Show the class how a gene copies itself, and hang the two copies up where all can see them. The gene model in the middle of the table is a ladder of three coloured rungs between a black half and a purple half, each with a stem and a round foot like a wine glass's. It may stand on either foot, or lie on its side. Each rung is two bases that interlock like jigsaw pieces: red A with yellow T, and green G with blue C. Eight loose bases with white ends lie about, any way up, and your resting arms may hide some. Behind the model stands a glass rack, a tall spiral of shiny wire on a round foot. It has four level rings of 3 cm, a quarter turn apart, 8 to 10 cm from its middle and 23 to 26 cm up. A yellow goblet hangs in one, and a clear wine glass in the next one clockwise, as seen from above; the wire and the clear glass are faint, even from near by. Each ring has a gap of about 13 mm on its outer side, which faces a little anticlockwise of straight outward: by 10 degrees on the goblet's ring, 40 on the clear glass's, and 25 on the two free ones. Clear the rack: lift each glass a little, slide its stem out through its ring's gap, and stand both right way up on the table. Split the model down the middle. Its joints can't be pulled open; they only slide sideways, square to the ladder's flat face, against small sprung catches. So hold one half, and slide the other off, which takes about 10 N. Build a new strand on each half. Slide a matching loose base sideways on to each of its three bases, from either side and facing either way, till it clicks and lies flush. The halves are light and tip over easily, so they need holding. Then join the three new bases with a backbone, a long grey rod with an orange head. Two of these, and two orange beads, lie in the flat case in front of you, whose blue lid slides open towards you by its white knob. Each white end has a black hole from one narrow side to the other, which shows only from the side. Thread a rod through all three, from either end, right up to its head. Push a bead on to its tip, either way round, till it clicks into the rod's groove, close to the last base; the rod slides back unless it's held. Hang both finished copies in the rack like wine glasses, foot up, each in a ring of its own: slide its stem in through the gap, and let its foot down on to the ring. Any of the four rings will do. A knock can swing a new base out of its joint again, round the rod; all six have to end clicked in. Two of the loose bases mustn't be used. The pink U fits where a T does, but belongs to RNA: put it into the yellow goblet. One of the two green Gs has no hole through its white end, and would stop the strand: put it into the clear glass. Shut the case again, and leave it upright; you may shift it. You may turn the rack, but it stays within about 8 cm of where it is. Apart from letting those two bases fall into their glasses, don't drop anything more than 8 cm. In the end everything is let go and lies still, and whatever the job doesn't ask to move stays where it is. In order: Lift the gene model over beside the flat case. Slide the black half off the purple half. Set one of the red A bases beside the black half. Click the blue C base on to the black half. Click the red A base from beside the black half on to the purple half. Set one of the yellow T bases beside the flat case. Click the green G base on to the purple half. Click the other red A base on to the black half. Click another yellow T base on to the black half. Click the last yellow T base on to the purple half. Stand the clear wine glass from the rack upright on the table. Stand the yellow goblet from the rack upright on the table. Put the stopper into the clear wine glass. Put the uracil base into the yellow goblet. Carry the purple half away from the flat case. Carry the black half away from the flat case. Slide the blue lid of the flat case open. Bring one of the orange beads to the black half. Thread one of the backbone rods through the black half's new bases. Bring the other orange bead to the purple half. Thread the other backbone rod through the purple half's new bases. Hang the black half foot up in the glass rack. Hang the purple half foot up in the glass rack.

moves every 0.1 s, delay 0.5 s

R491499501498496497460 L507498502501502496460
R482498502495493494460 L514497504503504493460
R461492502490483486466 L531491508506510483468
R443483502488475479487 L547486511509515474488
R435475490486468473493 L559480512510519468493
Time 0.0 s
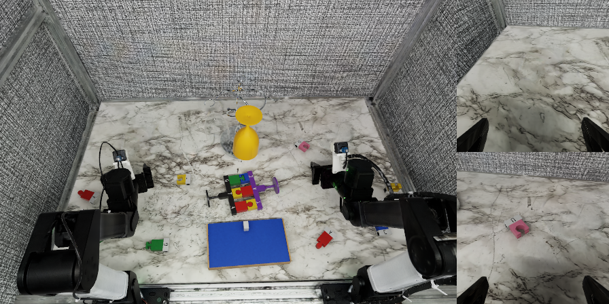C556 R580691370491546588599497512094 L420690364474538589597506525094

R436478475483466468500 L565474511511521464500
R446481456481465465500 L554473509510518469500
R454482444480464463500 L543473508509514475500
R464484438481464463500 L527478506507509484500
R470485437483463463500 L517482506506505490500
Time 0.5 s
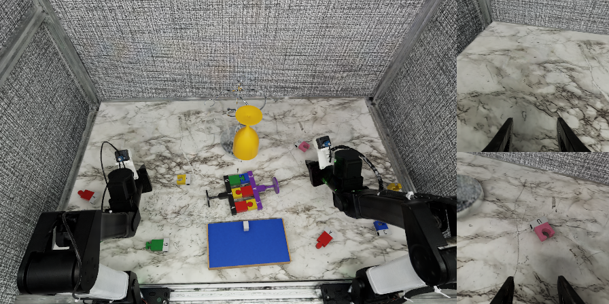C556 R563686372478555580592486536043 L430690366491539592598487516043

R469498448485462464500 L509484506505503494500
R466510459486460464500 L506485506505502496500
R462524470486460465500 L505486506504502497500
R460531474487460466500 L504486506505502498500
R471524477491467473500 L504487506504501499500
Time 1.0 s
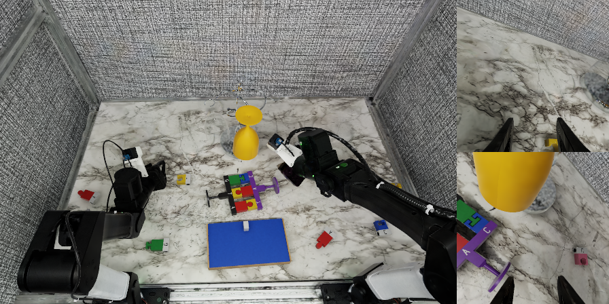C556 R537673357470577557554465576043 L443687367514534593592460501043

R481515481494474480500 L502491504503501499500
R496506487496484487500 L501494502
R502501493498491491500 L500497500
R504500495499495494500
R504501496499497495500
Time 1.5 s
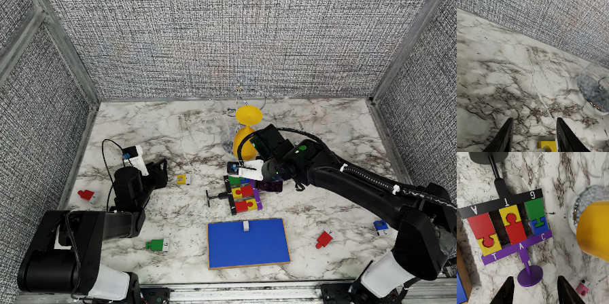C556 R519678347478592534502466594043 L444685367516532594591458499043

R503501496499498496500
R502500496499498497500
R501500497
hold
hold
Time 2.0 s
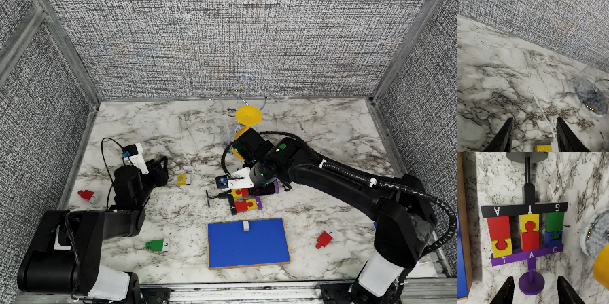C556 R516680344484595528483470594043 L445683368517530594590457497043

hold
hold
hold
hold
R499503502498500499500
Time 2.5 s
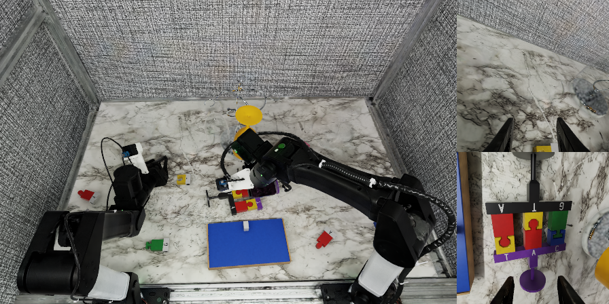C556 R516680343486595527480471594043 L445683368517529594590457497043

R498507504495501498500
R496515507490501495500
R498522509485502492500
R500518505486501494500
R504518502486502494500
R506514498486501495500
R503514499487501495500
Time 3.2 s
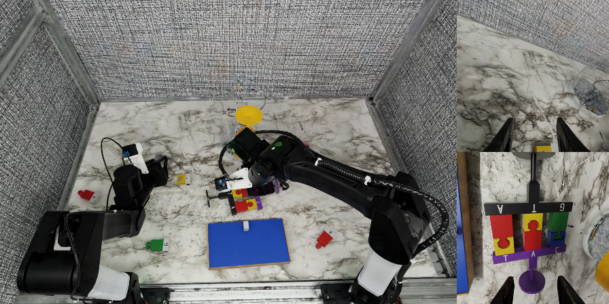C556 R514682345489596524479474594043 L445683368517529594590457497043

R503514498488501496500
R505513495490501497500
R506510494492501498500
R505509495493501499500
R504510497494501499500
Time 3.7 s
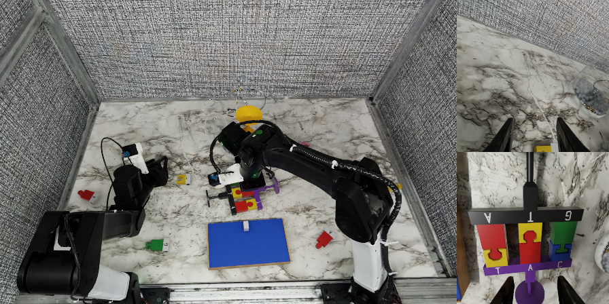C556 R512688349496599512479487597043 L445683368517529594590457497043

R503508498495501499500
R504508498495501499500
R504507497496501500500
R504505497496501500500
R504504497497501500500
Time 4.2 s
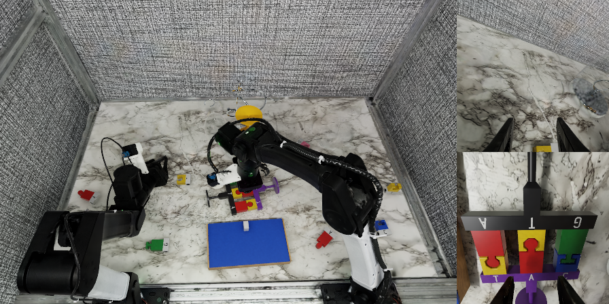C556 R512693349500600505479495598043 L445683368517529594590457497043

R504504497497501500500
R504504497497501500500
R504504497497501500500
R504504497497501500500
R504504497497501500500
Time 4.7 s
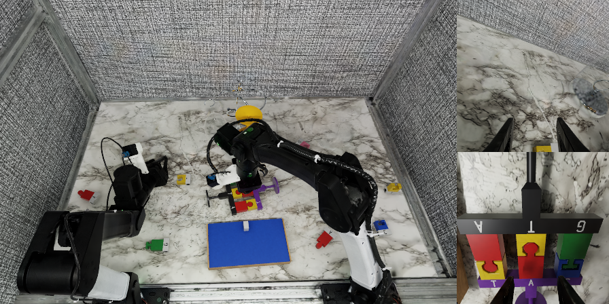C556 R512694350501600504479497598043 L445683368517529594590457497043

R503504496
R502503496
R501502497
hold
hold
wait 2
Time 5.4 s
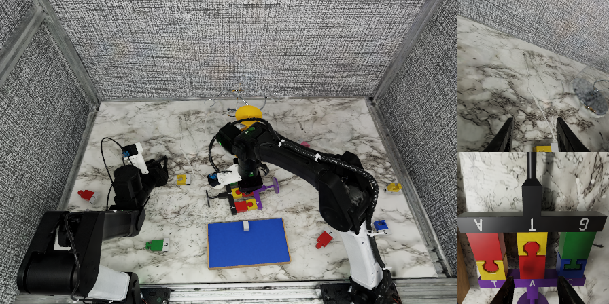C556 R513695349500600502480498598043 L445683368517529594590457497043

R501506500
R502510499
R502510500
R499508503501500501500
R496506506
R496506506
R496508505
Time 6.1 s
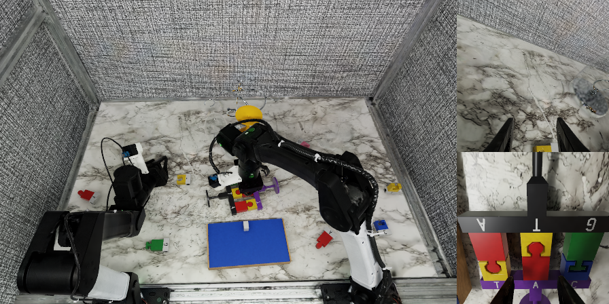C556 R514697348502600499480501598043 L445683368517529594590457497043

R497509505
R497508504
R498510503
R499511501
R499510501
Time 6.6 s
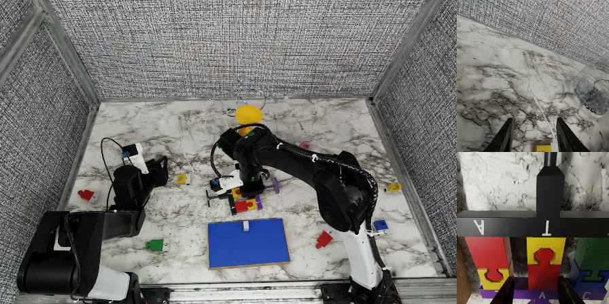C556 R514700347502600499480502598043 L445683368517529594590457497043

R498507501
R496501504
R496499505
R496499505
R496499504
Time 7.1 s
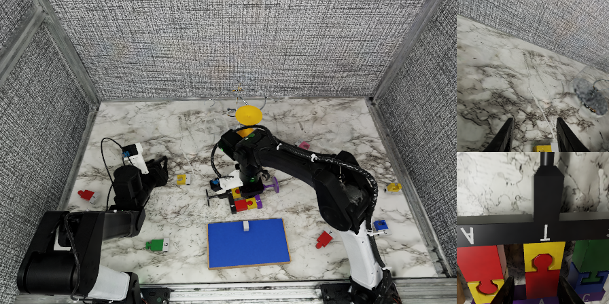C556 R515703348502600499481502598043 L445683368517529594590457497043

R497499504
R498499503
R499499502
hold
hold
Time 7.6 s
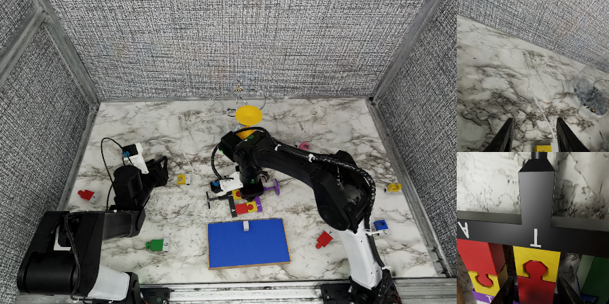C556 R515703348502600499481502598043 L445683368517529594590457497043

hold
hold
R500499500500500500460
R500499500500500500460
R500499500500500500469
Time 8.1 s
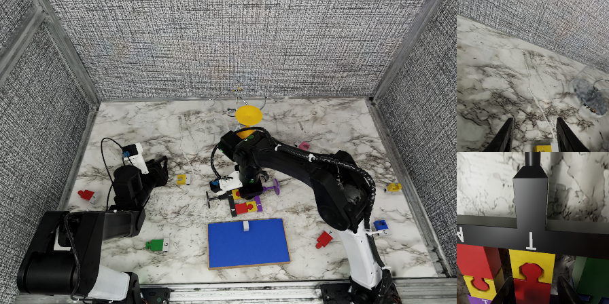C556 R514703349501600500480500598043 L445683368517529594590457497043

R500499500500500500469
R500499500500500500469
R500496499
R500493497
R499486493
R498478490501499501490
R488467483504496509490
R477456475507493516490
R461444467512487528490
R446437466516483537490
R440432462518479544490
